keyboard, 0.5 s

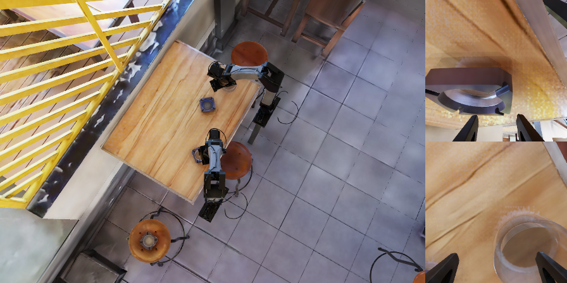R 51 1740 779, -11 96 25, 91 -1 41, 91. L -59 1737 331, -40 91 -9, 30 4 -95, 45. Camera 1789, 0 97 24, 100 0 0

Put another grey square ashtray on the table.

R> d34 r29 s61 k3 q15 l1 L> a35 r28 s51 i1 q17 l2
